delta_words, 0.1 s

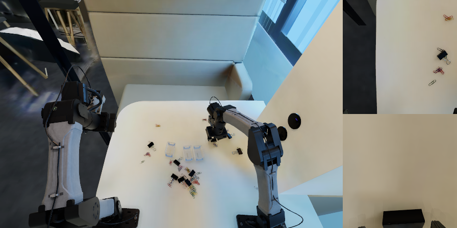R 251 823 485, 0 100 0, 99 0 13, 55. L -267 530 376, 2 88 47, 100 -1 -2, 92. Camera 846, 1 78 63, 100 -1 0

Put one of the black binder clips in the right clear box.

R right 1 down 14 near 1 tipnear 1 tipright 1 close 1 L right 0
